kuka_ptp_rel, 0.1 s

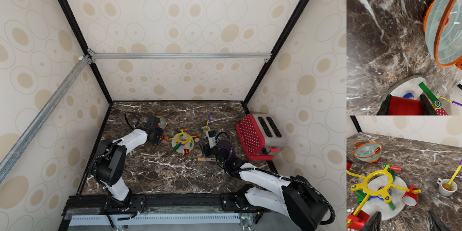R joints 32 64 19 22 4 5, 297 -129 135, 81 44 -39, 45 -89 -7, 60. L joints -22 96 59 -22 8 -92, 363 127 77, 41 -33 -85, 81 -30 50, 34. Camera -120 66 885, 63 -2 -77, -2 -100 1

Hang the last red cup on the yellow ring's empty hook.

L: PTP_REL {A1 0.06, A2 -0.01, A3 -0.07, A4 0.11, A5 0.12, A6 -0.04}
L: GRIP(26.9)
